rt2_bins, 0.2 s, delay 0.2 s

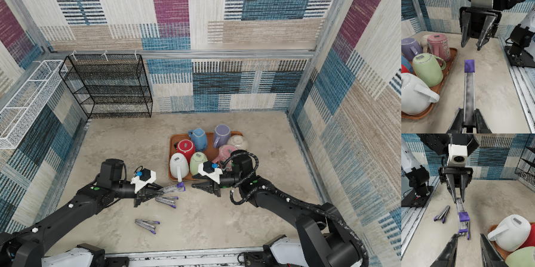R 233 -41 181, 10 97 -24, 100 -9 4, 29. L 218 88 150, 11 -91 -40, -99 -15 5, 16. Camera -123 -58 883, 64 -1 -77, -3 -100 -2

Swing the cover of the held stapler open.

0 128 128 128 127 128 127 174 129 128 129 128 125 128 255
